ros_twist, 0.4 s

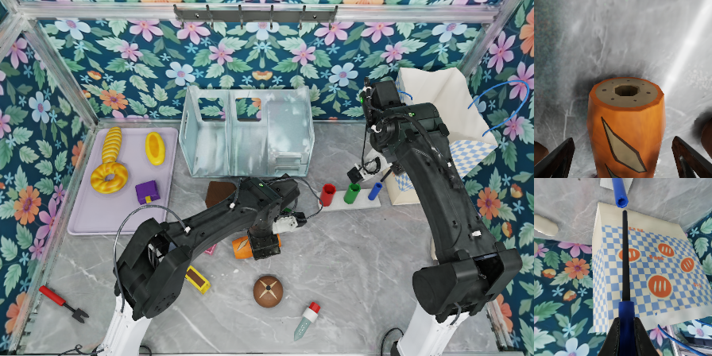R 424 -319 268, 37 -53 -76, 89 43 14, 15. L 304 4 44, 2 0 -100, -96 -27 -2, 87. Camera -5 -2 853, 53 -1 -85, 0 -100 1

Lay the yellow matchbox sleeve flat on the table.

right_twist: {linear: {x: -0.001, y: 0.000, z: 0.000}, angular: {x: 0.00, y: 0.00, z: 0.01}}
right_gripper: {position: 0.000}
left_twist: {linear: {x: -0.055, y: 0.106, z: 0.042}, angular: {x: -0.01, y: 0.00, z: 0.38}}
left_gripper: {position: 0.088}
